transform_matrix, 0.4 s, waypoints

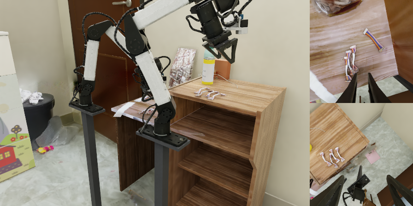R 135 -416 394, 37 -31 -88, -64 -77 0, 94. L 309 44 96, 34 -15 -93, -26 -96 6, 23. Camera -644 -741 523, 73 59 -35, 63 -77 0
right matrix: 0.673 -0.642 0.369 0.135 -0.560 -0.767 -0.313 -0.416 0.484 0.004 -0.875 0.394; gripper: 0.094
left matrix: 0.904 -0.264 0.337 0.309 -0.226 -0.963 -0.148 0.044 0.364 0.058 -0.930 0.096; gripper: 0.023

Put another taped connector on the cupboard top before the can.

right matrix: 0.673 -0.642 0.369 0.135 -0.560 -0.767 -0.313 -0.416 0.483 0.004 -0.875 0.394
left matrix: 0.878 -0.289 0.382 0.330 -0.268 -0.957 -0.107 0.064 0.397 -0.008 -0.918 0.022; gripper: 0.022
